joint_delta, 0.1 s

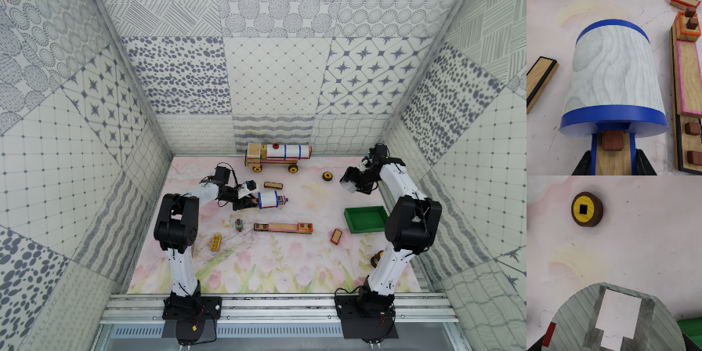R joints -11 112 96 -55 -17 17, 452 -335 129, 35 23 -91, -35 -86 -36, 76. L joints -11 113 75 -28 49 61, 395 97 80, 9 -81 -59, -99 -12 1, 31. Camera -112 59 894, 63 -1 -78, -1 -100 0

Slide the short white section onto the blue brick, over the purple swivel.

R540528561402443647459 L500500500500500500469
